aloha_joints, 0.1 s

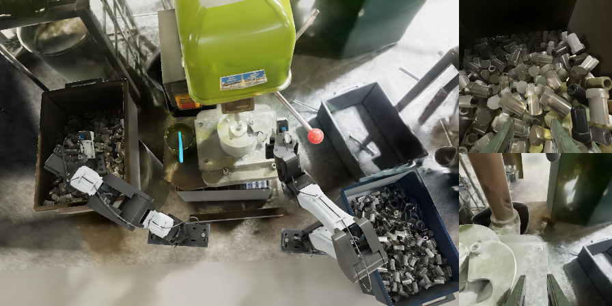R joints 32 69 28 17 21 9, 338 -89 162, 91 15 -38, 16 -99 1, 23. L joints 64 97 58 -22 34 51, 251 535 92, 68 11 -72, 11 -99 -5, 39. Camera -93 14 1183, 32 5 -95, 6 -100 -3
[1.122, 1.698, 1.013, -0.386, 0.598, 0.882, 0.43, 0.562, 1.210, 0.494, 0.292, 0.368, 0.155, 0.25]

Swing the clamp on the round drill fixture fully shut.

[1.086, 1.755, 1.067, -0.444, 0.544, 0.845, 0.32, 0.587, 1.268, 0.513, 0.322, 0.374, 0.163, 0.14]
